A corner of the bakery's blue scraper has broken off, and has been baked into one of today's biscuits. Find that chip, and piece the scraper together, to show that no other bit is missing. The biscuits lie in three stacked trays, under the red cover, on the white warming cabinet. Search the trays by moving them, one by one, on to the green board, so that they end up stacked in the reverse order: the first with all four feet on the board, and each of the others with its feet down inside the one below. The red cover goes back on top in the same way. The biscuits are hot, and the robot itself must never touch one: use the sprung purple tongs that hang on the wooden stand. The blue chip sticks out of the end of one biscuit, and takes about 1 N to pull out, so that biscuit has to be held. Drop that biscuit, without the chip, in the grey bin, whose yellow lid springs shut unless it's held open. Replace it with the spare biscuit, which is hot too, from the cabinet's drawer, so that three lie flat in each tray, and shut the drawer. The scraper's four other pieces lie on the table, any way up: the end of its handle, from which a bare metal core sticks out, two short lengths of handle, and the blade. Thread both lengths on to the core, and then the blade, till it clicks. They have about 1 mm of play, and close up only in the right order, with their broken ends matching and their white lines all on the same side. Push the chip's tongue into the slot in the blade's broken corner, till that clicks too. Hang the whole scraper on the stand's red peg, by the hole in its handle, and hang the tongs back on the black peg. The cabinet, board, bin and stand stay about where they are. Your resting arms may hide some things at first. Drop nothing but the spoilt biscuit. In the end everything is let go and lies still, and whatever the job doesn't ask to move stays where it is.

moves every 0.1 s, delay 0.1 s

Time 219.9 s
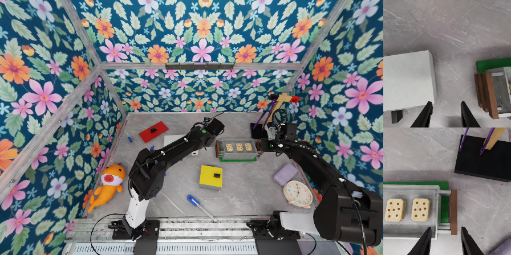C550 R598666358498581559600501503036 L515667365505581558599501489037

R486494491508497501500 L476495524512512492506
R486495491508497501500 L476496523513513492500
R489494495507498501500 L490494520511510493500
R490495496507498501500 L489494521511510493500
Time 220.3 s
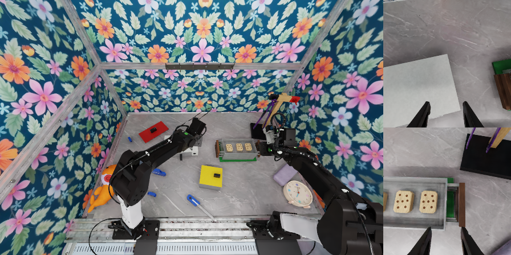C550 R594666354496579562600501505036 L501669368513579561598498481043

R489495495507498501500 L486495521511511493500
R487497492507497500500 L475499519511512494500
R490495495506497500500 L482496518510509495500
R491495495507498500500 L485494519511511495500
